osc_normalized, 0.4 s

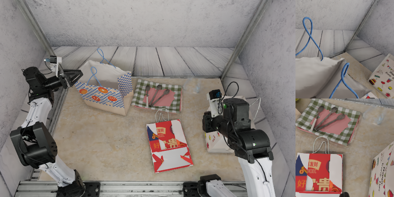R 234 -263 360, 72 15 -68, 21 -98 0, 0. L 462 305 352, 52 -86 -1, -75 -46 47, 46. Camera -102 -17 959, 57 -1 -82, 0 -100 1

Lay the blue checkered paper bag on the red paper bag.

[0.000, 0.000, 0.000, 0.000, 0.000, 0.000, 1.00, 0.138, -0.234, 0.002, -0.008, 0.025, -0.181, -0.01]
